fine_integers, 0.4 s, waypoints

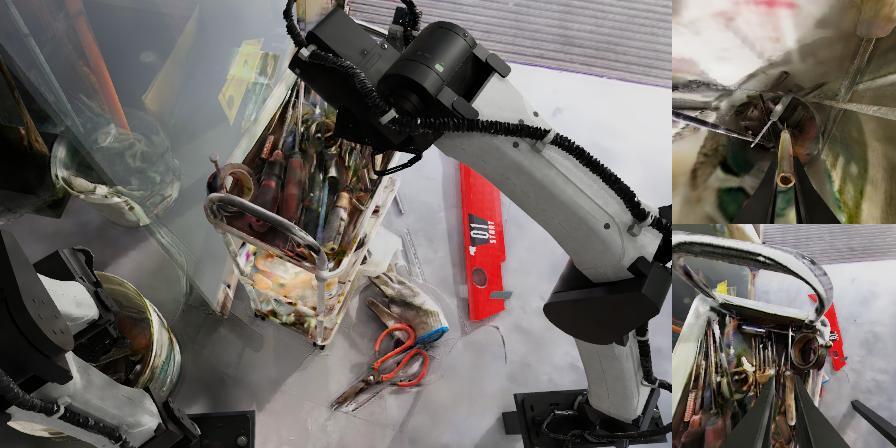R 365 9 553, 59 -11 -80, -25 -97 -6, 20. L 180 489 219, 4 44 -89, 97 -25 -8, 15. Camera 0 106 1044, 41 -6 -91, -6 -100 4
36454,918,55314,29248,-4020,9919,2009,17964,48867,21879,-22021,-16750,-4394,1478

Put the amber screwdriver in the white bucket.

36454,917,55314,29222,-4158,9869,1990,18501,49292,19764,-21825,-17039,-4987,0
